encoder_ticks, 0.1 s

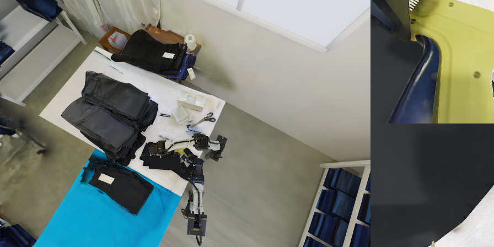R joints 33 123 110 -89 2 -9, 313 -35 108, -15 -14 -98, 67 -75 0, 40. L joints -69 71 34 -13 -36 -34, 202 -15 112, 73 -28 -62, -35 -94 0, 94. Camera 148 72 1364, 13 -26 -96, -89 -45 0
2423,3452,3302,1040,2072,1950,40,1268,2856,2435,1904,1643,1658,94

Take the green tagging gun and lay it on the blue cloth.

2423,3452,3302,1040,2072,1950,0,1306,2897,2428,1970,1680,1696,94
